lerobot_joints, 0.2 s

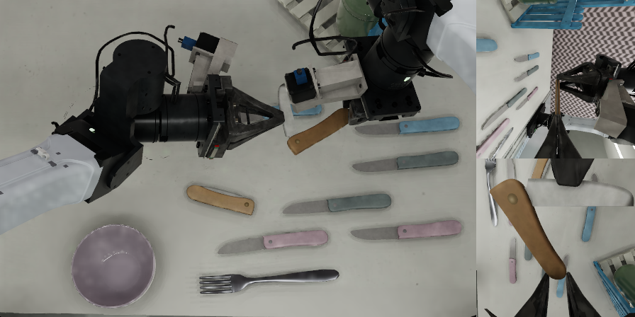R joints 21 106 95 -78 -13 -80, 304 -140 144, -8 21 -97, 97 23 -3, 22. L joints -34 97 47 29 47 -76, 289 -38 158, 12 -96 -24, 8 -23 97, 0. Camera -2 -3 853, 32 1 -95, 1 -100 -1
{"right_j1.pos": 21.2, "right_j2.pos": 105.5, "right_j3.pos": 94.5, "right_j4.pos": -78.4, "right_j5.pos": -12.8, "right_j6.pos": -80.0, "right_grip.pos": 23, "left_j1.pos": -33.5, "left_j2.pos": 97.0, "left_j3.pos": 46.6, "left_j4.pos": 28.7, "left_j5.pos": 47.2, "left_j6.pos": -76.5, "left_grip.pos": 0}

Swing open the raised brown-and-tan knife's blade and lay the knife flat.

{"right_j1.pos": 20.8, "right_j2.pos": 103.7, "right_j3.pos": 92.1, "right_j4.pos": -77.3, "right_j5.pos": -12.2, "right_j6.pos": -64.6, "right_grip.pos": 0, "left_j1.pos": -36.5, "left_j2.pos": 91.9, "left_j3.pos": 39.7, "left_j4.pos": 35.7, "left_j5.pos": 30.5, "left_j6.pos": -80.9, "left_grip.pos": 0}
